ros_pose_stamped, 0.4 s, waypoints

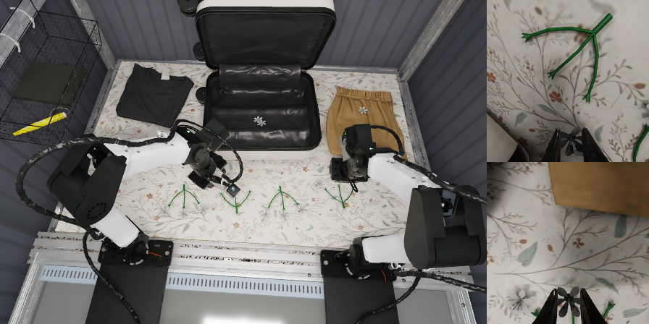R 269 -278 39, 32 1 -95, 1 -100 0, 22. L 219 101 44, 4 -23 -97, -79 59 -17, 21. Camera -144 1 862, 47 2 -88, 6 -100 0
right_pose: {position: {x: 0.2693, y: -0.2777, z: 0.0388}, orientation: {x: -0.987, y: -0.006, z: -0.160, w: 0.002}}
right_gripper: {position: 0.0221}
left_pose: {position: {x: 0.2195, y: 0.1010, z: 0.0439}, orientation: {x: 0.439, y: -0.891, z: 0.115, w: 0.035}}
left_gripper: {position: 0.0215}

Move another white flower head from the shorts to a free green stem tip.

right_pose: {position: {x: 0.2692, y: -0.2775, z: 0.0358}, orientation: {x: -0.986, y: -0.002, z: -0.164, w: -0.001}}
right_gripper: {position: 0.0190}
left_pose: {position: {x: 0.2100, y: 0.1041, z: 0.0383}, orientation: {x: 0.432, y: -0.894, z: 0.110, w: 0.044}}
left_gripper: {position: 0.0180}
